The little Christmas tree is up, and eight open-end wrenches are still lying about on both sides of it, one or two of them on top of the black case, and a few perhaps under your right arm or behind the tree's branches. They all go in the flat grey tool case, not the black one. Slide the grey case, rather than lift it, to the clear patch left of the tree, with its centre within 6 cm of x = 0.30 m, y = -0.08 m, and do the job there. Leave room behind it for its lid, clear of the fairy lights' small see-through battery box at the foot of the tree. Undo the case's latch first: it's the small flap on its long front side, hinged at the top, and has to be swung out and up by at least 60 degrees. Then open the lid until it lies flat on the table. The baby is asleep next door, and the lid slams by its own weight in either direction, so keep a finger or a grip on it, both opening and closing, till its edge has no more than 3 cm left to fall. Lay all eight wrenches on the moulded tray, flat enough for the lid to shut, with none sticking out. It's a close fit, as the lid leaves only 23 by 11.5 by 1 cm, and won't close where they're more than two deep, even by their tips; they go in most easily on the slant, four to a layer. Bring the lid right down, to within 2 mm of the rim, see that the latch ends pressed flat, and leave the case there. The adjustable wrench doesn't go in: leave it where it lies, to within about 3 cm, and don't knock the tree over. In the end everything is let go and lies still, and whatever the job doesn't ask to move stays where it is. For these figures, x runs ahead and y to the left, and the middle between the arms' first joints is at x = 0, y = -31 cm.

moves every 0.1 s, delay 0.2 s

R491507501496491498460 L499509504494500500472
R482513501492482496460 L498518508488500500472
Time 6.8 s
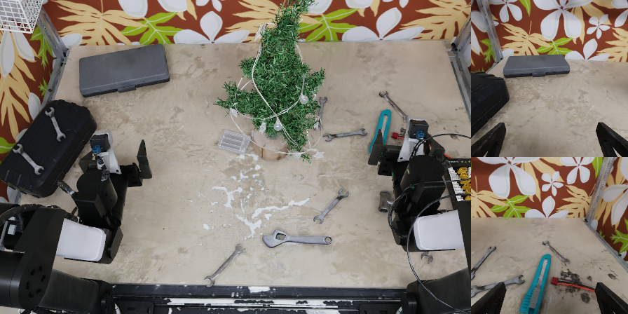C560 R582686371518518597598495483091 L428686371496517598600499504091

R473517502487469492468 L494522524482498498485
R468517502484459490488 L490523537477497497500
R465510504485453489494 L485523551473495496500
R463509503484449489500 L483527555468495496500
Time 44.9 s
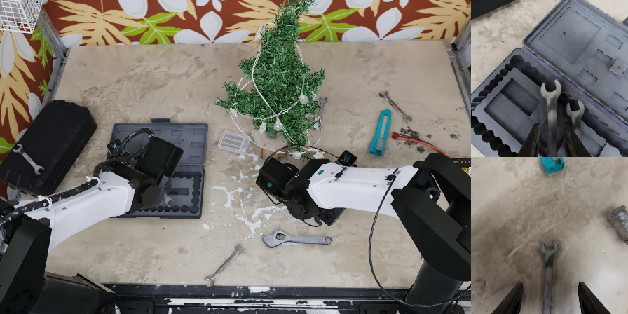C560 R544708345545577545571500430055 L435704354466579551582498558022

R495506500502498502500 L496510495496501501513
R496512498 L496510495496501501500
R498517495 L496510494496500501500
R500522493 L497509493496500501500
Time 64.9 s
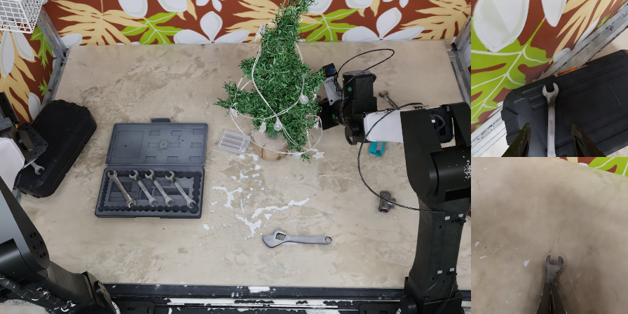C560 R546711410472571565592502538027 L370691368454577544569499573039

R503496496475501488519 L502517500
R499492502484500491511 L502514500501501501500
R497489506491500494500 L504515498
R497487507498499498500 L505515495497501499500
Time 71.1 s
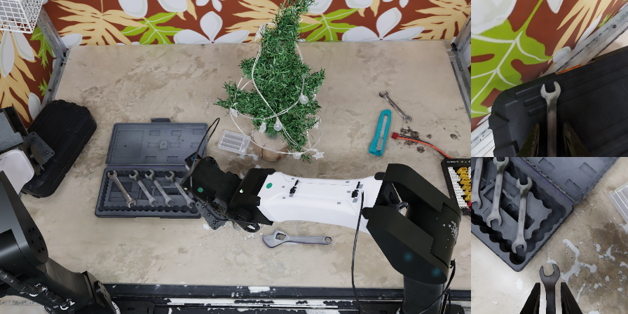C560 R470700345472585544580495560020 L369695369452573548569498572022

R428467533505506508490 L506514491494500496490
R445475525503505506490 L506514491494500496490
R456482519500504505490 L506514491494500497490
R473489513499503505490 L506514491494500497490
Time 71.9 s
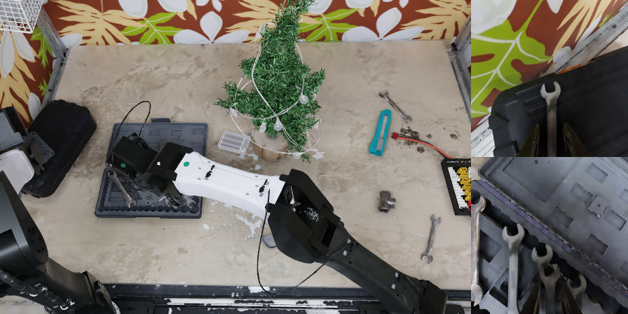C560 R446706356476587542582495557020 L369695369452573548569498572022

R488481508503502509490 L506514491494500497490
R488481508503502509490 L506514491494500497490
R489481508503501509490 L506514491494500496490
R489481508503501509490 L506514491494500497490
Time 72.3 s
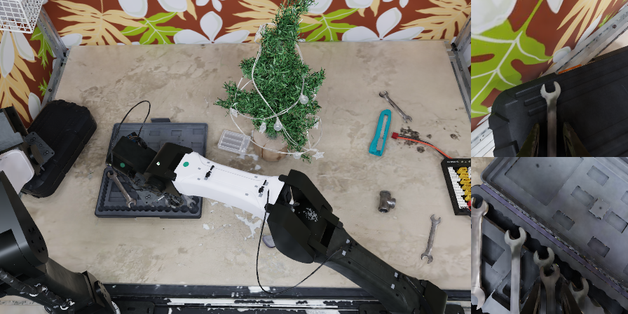C560 R445706356475587543583496556020 L369695369452573548569498572022

R490481508503501508490 L506514491494500497490
R491481505503501507490 L506514491494500497490
R492482504502501506490 L505514491494500497490
R492482504502501506490 L505514491494500497490
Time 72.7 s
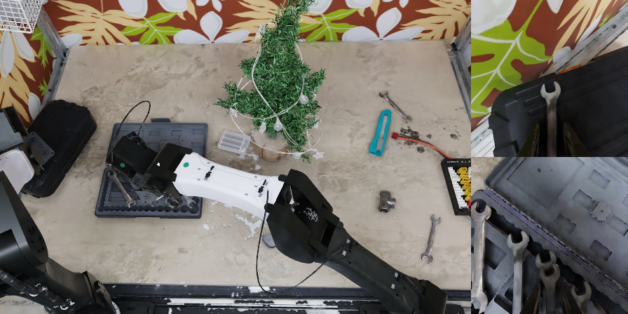C560 R444706357473586544583497556020 L369695369452573548569498572022

R494482504502500505490 L506514491494500496490
R494483504503500505490 L506514491494500496490
R495484503503500504490 L506514491494500497490
R496485503502500503490 L506514491494500497490
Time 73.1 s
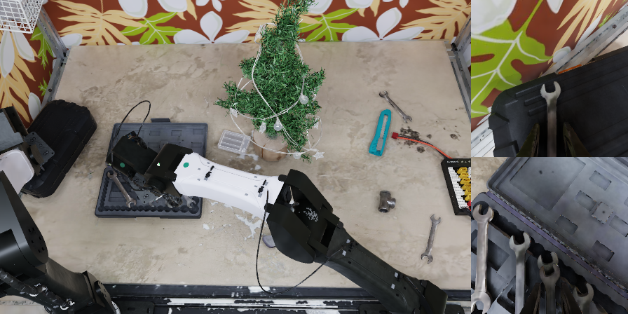C560 R443706357472585544583499556020 L369695369452573548569498572022

R499487502 L506514491494500497490
R499489502 L506514491494500496490
R500492501 L506514491494500496490
R500494501 L506514491494500497490
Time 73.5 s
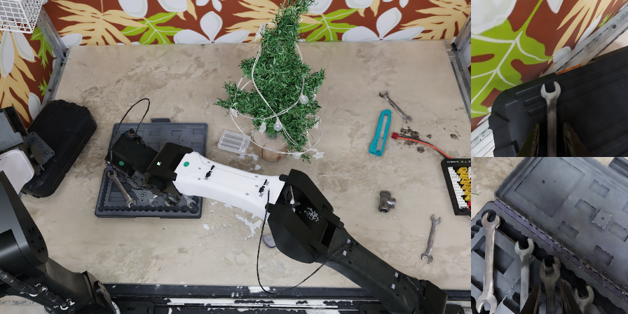C560 R442704358470584545583500556020 L369695369452573548569498572022

R502497500 L506514491494500497490
L506514491494500497490
R502501500 L505514491494500497490
R501502500 L506514491494500497490
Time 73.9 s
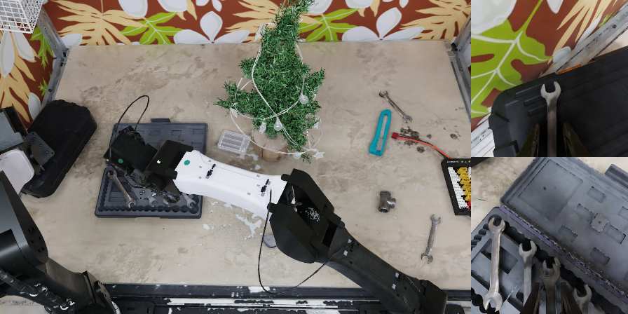C560 R442702358469584545583501556020 L369695369452573548569498572022

L506514491494500497490
L506514491494500496490
L505514490494500496490
L505514491494500497490
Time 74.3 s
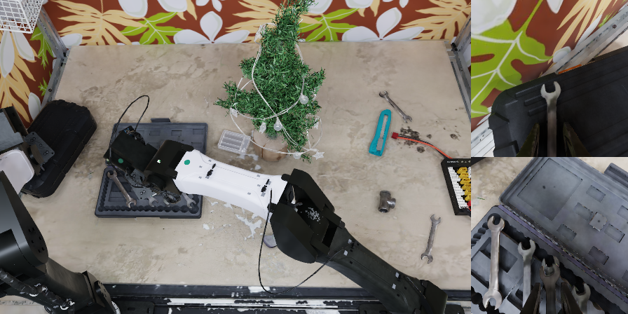C560 R442702358469584545583500556020 L369695369452573548569498572022

R500503501 L506514491494500497490
R499504501501501501490 L506514491494500497490
R499508501 L506514491494500496490
R499512501 L506514491494500496490
R500513500 L506514491494500496490
R500511499500501500490 L506514491494500497490
R500507499500501500517 L506514491494500497490
R501505499500501500517 L506514491494500497490
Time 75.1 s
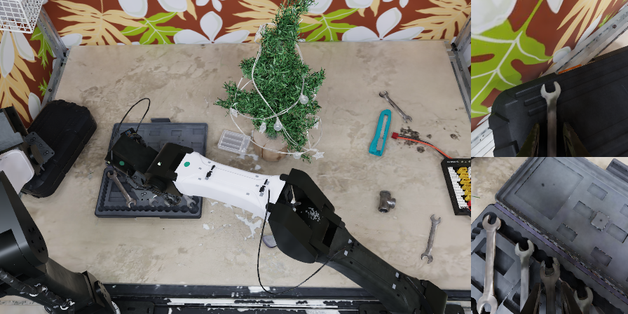C560 R442705358470584546583500555021 L369695369452573548569498572022

R501505500500501500514 L507515490494500496490
R501505499 L507516489493500496490
R503506498499501499500 L505500491494500497490
R504507497498501498500 L503485493496500498490
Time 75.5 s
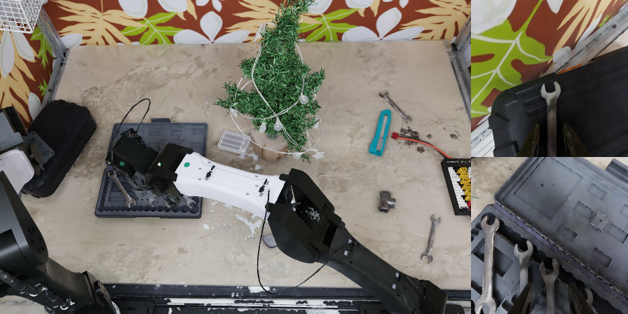C560 R442704358470583546583500555036 L369695369452573548569498572022

R503496499499501498500 L503467494497499499490
R502486500500501499500 L504452495499499500490
R497467503505500505500 L512446496505498504490
R494459504509500508500 L518443500512497510490
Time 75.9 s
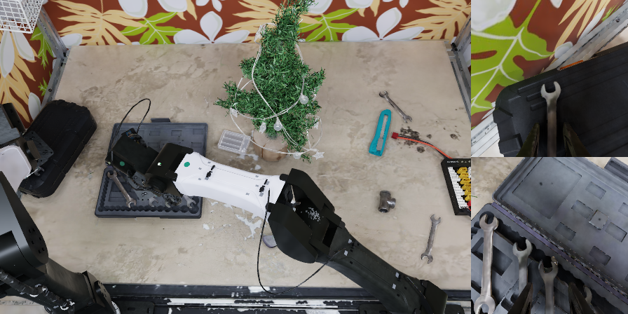C560 R442700359469583547584500555036 L371692366455579542569501572022

R510462495509497509494 L537458495514497512490
R522463488509495509494 L552477489514497513490
R544477475506492506500 L561493483510498510490
R552483471505490506500 L561495483510498507490
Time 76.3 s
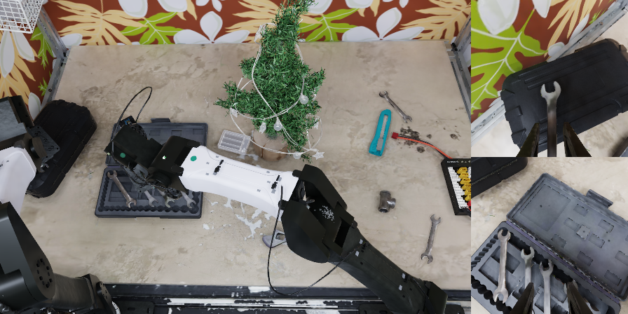C560 R450690356465578551583500556030 L387688361453574547573503569022

R561495468503489504500 L560491486509499503490
R563502466501488503500 L560493485506501499490
R564505466500488503500 L554494490506502497490
R566507466499488502500 L549497495507502496490
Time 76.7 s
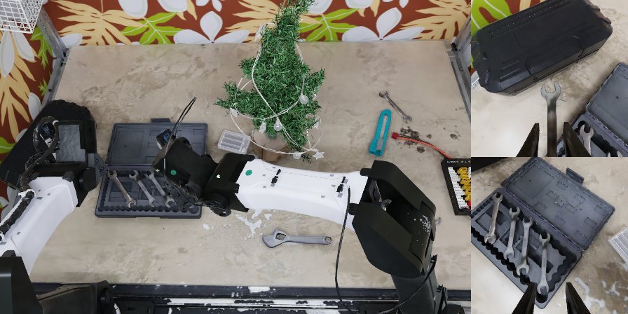C560 R474687343461577550578499563030 L411691356458575551580504560022

R568508467499489501500 L531506500508500497490
R569510467499489500500 L518515506509498499490
R572513472498490499500 L504518507508497500490
R574515477497492498500 L500511511510496501490
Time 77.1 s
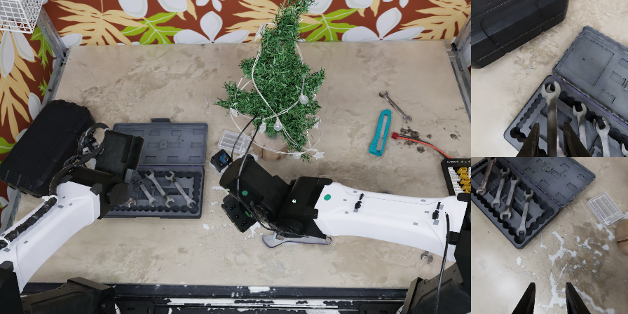C560 R496687334457577548574500568030 L423698352463577552584503555022

R575516487497495498500 L500500515512497500490
R575518492496496497500 L500495516512497500490
R572519505496500497500 L500491514511498500490
R568519514496502498500 L500491510508498501490
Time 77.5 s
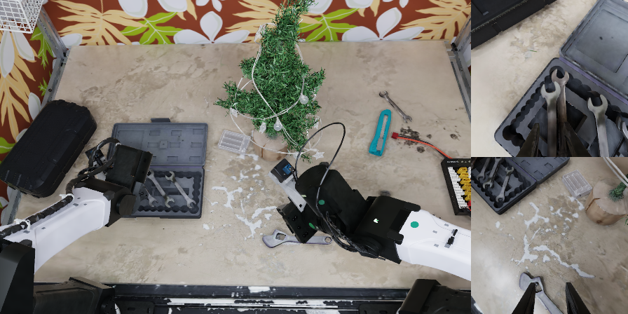C560 R523686332456574551575500566030 L422705351462577550583504556022

R563517527497506499500 L500491508507498501490
R558514534497507500500 L500490508506498500490
R551511543498506500500 L500490508506498500490
R547507552499506501500 L500490508506499500490
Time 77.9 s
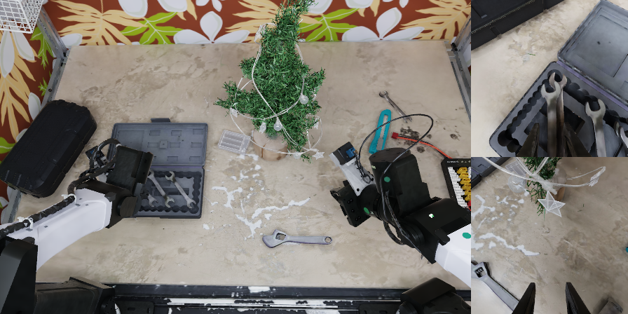C560 R553688344469574560588498547030 L422706351461576551582504557022

R539501563501503502500 L500490508506499500490
R536497570503502503500 L500490507506499500490
R529495575503499503500 L500491507506499500490
R524499576502497503500 L500491506505499500490
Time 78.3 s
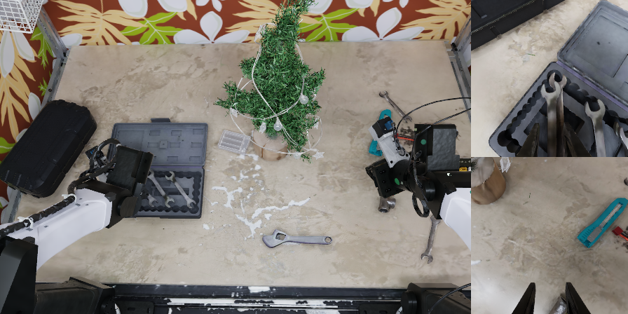C560 R571691362478577560594499535030 L422705352461576552582503557022

R517503577500494503500 L500493505504499500490
R513506575499492504500 L500495503
R511508576498491504500 L501497502
R509510573497491504500 L501498501
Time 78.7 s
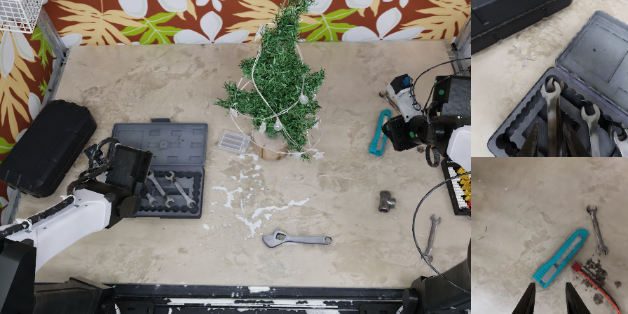C560 R580690386479576561594498535030 L422704353461574554582501558022

R509517564498492504500
R509524553498493504500
R509538531497494504500
R509548518497495504500
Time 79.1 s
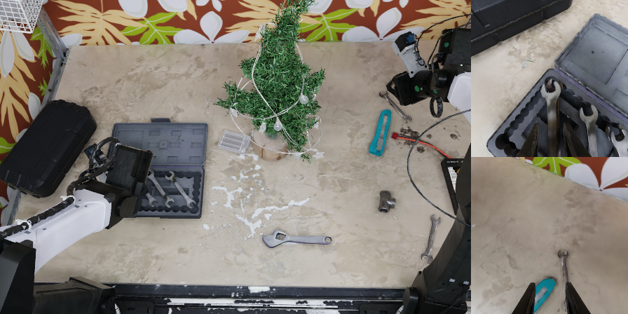C560 R588689413477574563592496539030 L422704353461574555582501558022

R505548503495495504500
R502542500496496504500
R497530499497496504500
R494523499498496505500
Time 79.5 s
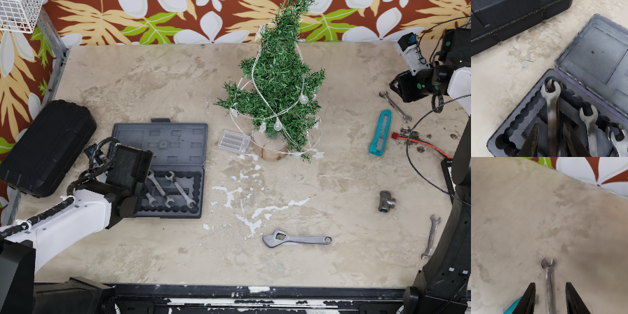C560 R593698415476576561592497539030 L422704353461574555582501558022

R492522498497496505500
R492523497496496505500
R492523496496496505500
R492523496496496504500
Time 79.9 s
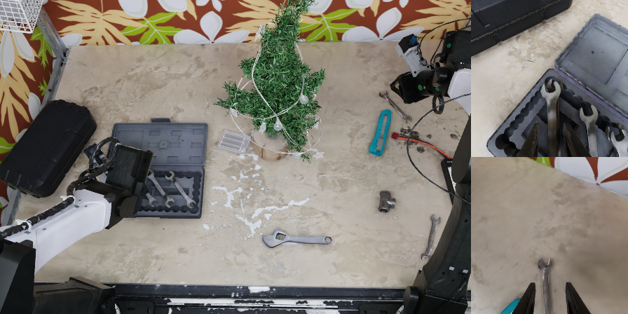C560 R592698415476575562592497540030 L422704353461574555582501558022

R494520496497497504500
R496512497498498502500
R498505498
R499502499
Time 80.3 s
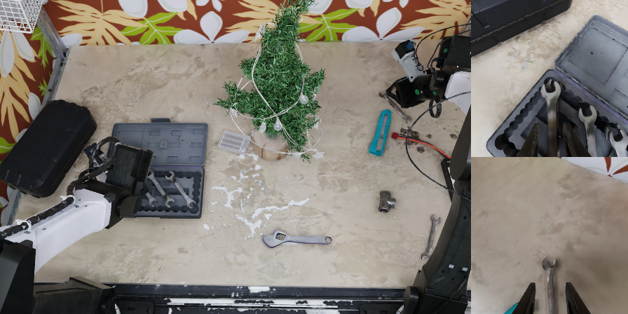C560 R591703415471576559591501542030 L422703353461574555582500558022

R499502499
R500502499
R500502499
R500502499
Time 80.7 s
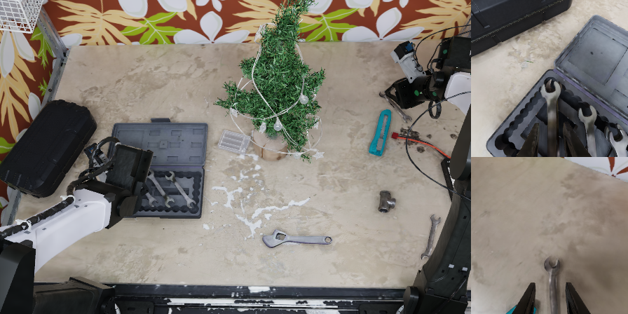C560 R591704414471576559590502543030 L422703353461574555582501558022

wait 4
R502505501 L500502502
R503509503501501500500 L501503503501499500490
R504514503 L502506503
R505516502 L502508503
R505516500 L501507502
R505514499 L500505501500499501490
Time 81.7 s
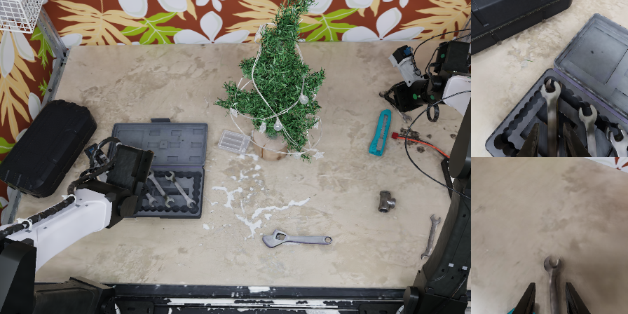C560 R591708414471576558591502542030 L423704353461574555581500558022

R504514498 L499505500500500501515
R504513499 L499505499499500501515
R503516496 L499504499499500501513
R502519492 L499504499
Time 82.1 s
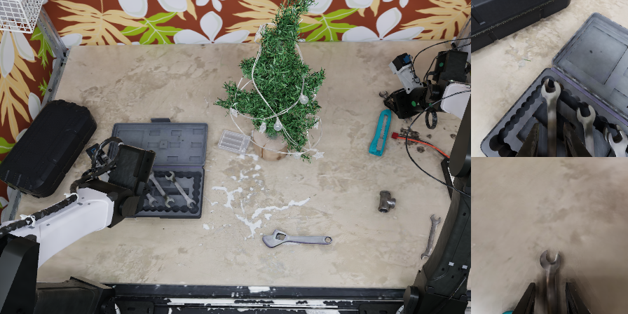C560 R592712414471574561591500542030 L423704354461574555581500558035

R502519491496500500500 L498505498
R501520489493501500500 L498505496498500501500
R501520488492501500470 L497498493496500502500
R501519488492501500470 L496492490494500502500
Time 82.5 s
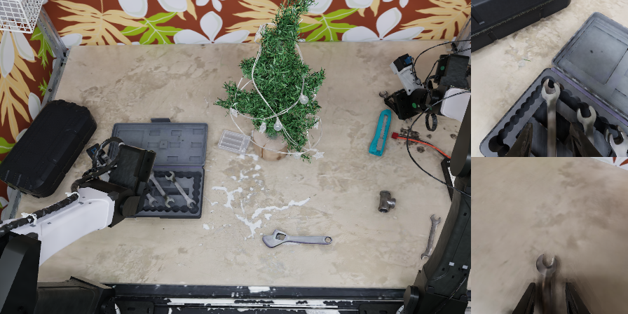C560 R592712415471571564590499543030 L423705354460574555581500558035

R501519487492501500489 L500478491493504501500
R500519487492501500489 L504465496493508500500
R500519488492501500489 L501462514487518495524
R500519488492501501490 L496469527480528491524
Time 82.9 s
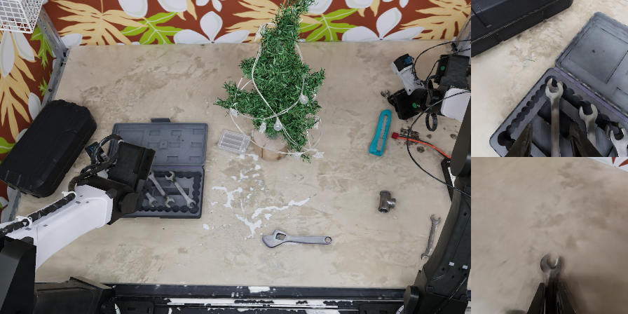C560 R593712415471571564590498543011 L423697355462575554583502556041

R500519488492502501490 L482480541473532488513
R500519488492502501490 L480488547469537486500
R500519488492501501490 L483494545472534486500
R500519488492501501490 L487494539476530487500
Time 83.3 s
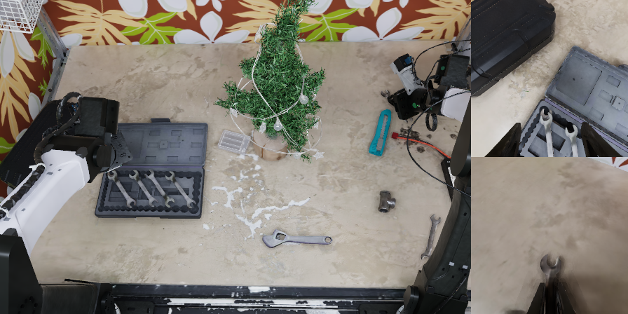C560 R593712415471571564590498543011 L415686370475585546591504542059

R500519488492502501490 L494495525484521490500
R500519488492502501490 L496495518490514492500
R500518488492501500490 L501500503493509493500
R500518488492501500490 L503502497495506494500
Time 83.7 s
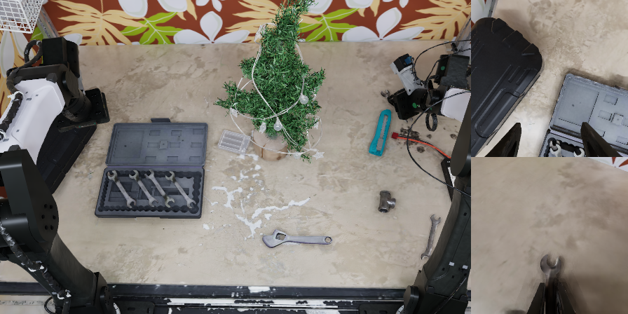C560 R593712415471571564590498543011 L408682387488593536597503523059

R500518489493501500490 L504504493496504495500
R501518489493502500490 L505504494497503495500
R501518489493502500490 L504503496497502495500
R500518489492502500490 L504503496498502496500
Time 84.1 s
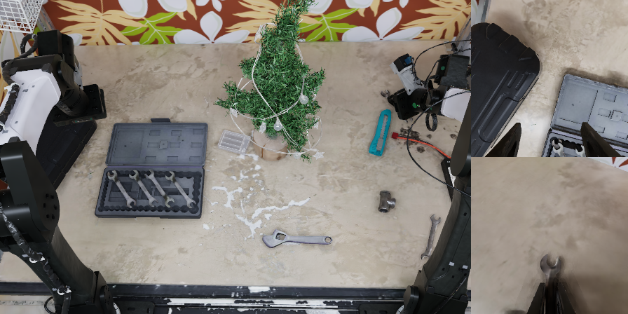C560 R593712415471571564590498543011 L408683387490593534598503521059

R500518488492501500490 L503502497498502496500
R500518488492501501490 L501501499
R500518489493501500490
R501518489493502500490
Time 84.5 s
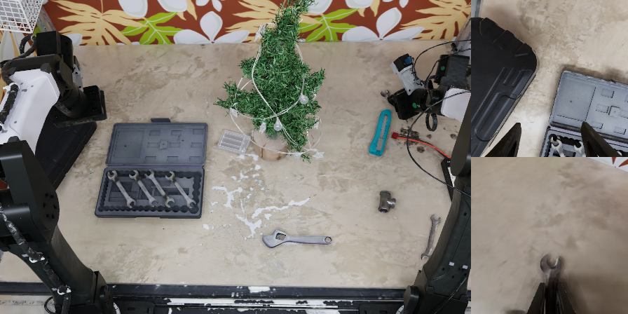C560 R593712415471571564590498543011 L409683385494594532598500519059

R501518489493502500490
R500518489493501500490
R500518488492501500490
R500496492495502501490
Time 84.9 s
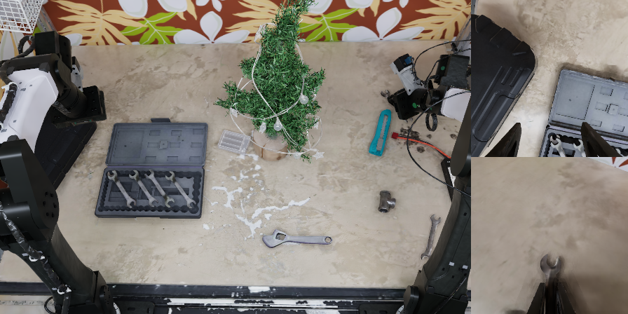C560 R593712415471571564590499543011 L409683386495595532598499518059

R500474497497502501490
R496457493498509501490
R492441489498515501490
R480428476502521501490
R465416469508524501490
R457428454511517501490
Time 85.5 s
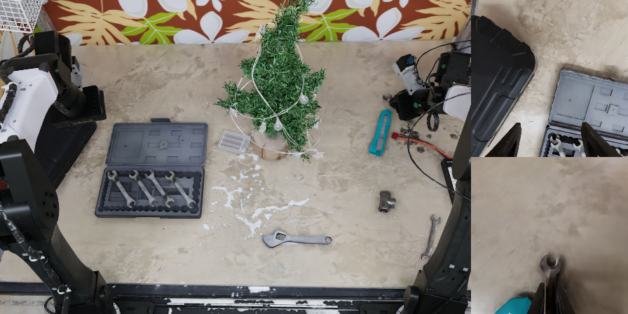C560 R589705406478578559595504531011 L409683386495595532598499518059

R459442448513511501490
R469461442513507501490
R473472440512504501490
R474476439512504501490
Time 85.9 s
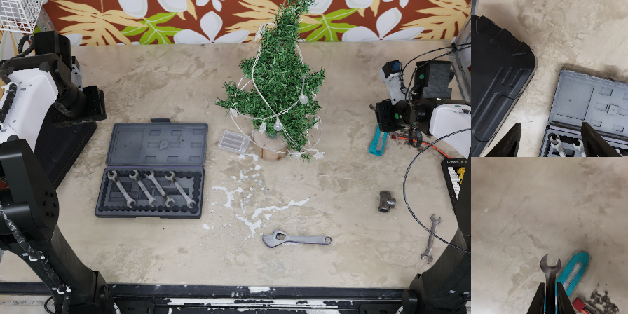C560 R573697383483578560597504523012 L409683386495595532598499518059

R471476440512503501490
R473477441512504500490
R477481440511506500490
R477483441511509501490
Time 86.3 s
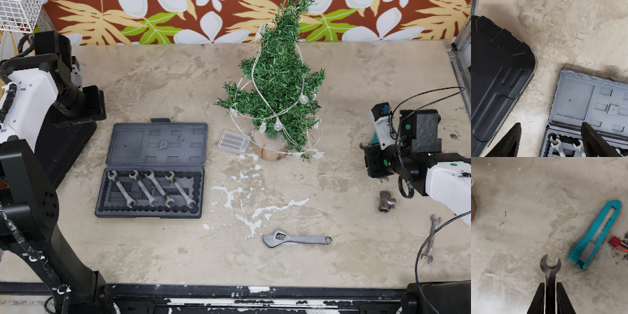C560 R562697357483577562597502525012 L409683386495595532598499518059

R477486442510512501490
R467482449512512503490
R460479456512513505490
R447474466511511507490
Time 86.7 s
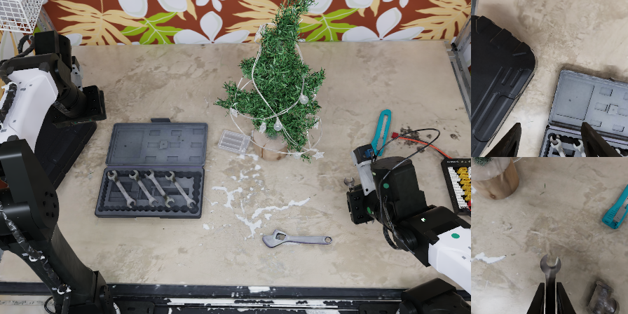C560 R550696338482574565596499528012 L409683386495595532598499518059

R439470475510511508490
R427459493510510510490
R417453504510509512490
R413452514508507513490
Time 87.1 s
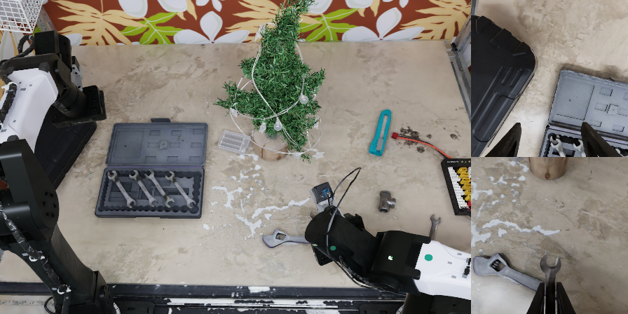C560 R528697323483575564593492535012 L409683386495595532598499518059

R411455518507505512490
R412461521505501510490
R413465523505498508490
R414470525504495507490
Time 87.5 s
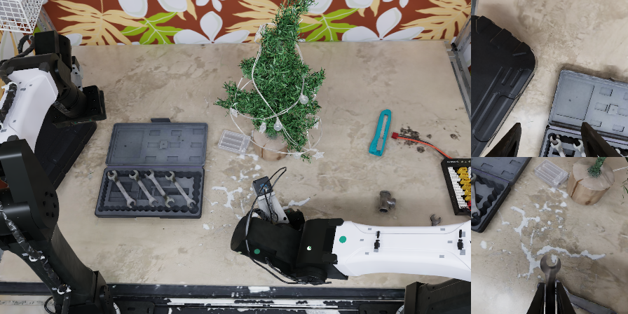C560 R500691327483573566595494532012 L409683386495595532598499518059

R414474527503492506490
R416479530501489505490
R418483532500488504490
R421487535499487503490
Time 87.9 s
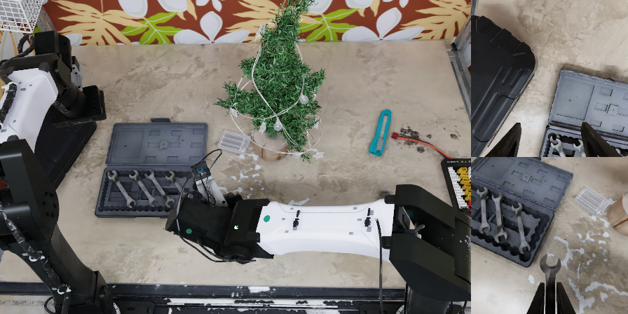C560 R470690337477573564592494539012 L409683386495595532598499518059

R423490535499486503490
R427490534499486503490
R430489533500487504490
R441490527502490506490
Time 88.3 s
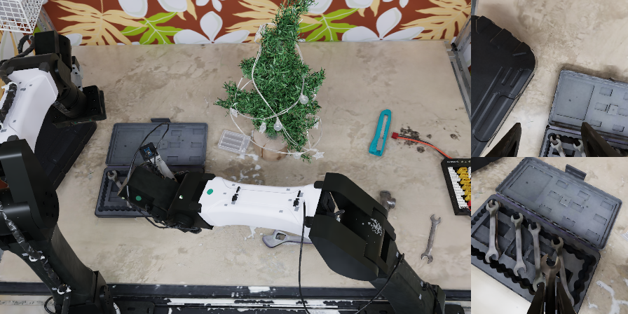C560 R449695348471576559587495549012 L409683386495595532598499518059

R452492522503492508490
R472498512503496507490
R482499508503498508490
R491496504503499507490
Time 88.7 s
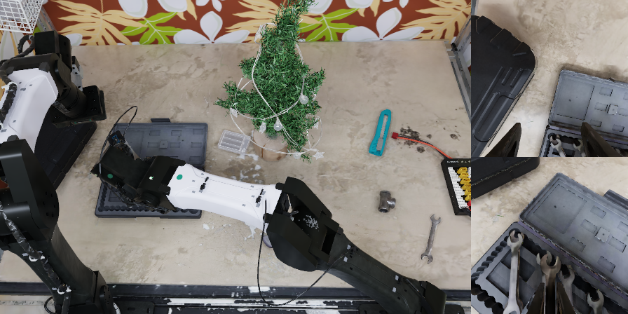C560 R434701357465575556583497555012 L409683386495595532598499518059

R492494504503500507490
R491484504504500507490
R495483502502500505490
R497483501502499504490
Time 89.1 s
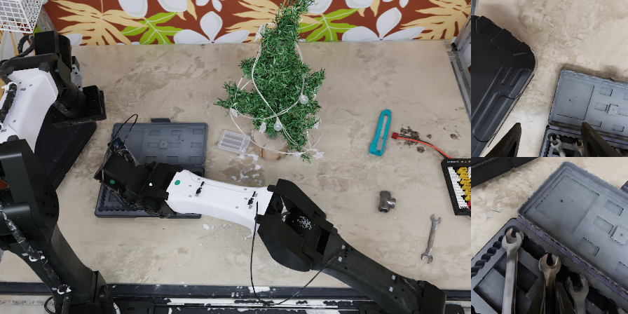C560 R433706357464574557583498555012 L409683386495595532598499518059

R497483501501499504490
R498483500501499503490
R498483500
R499483500
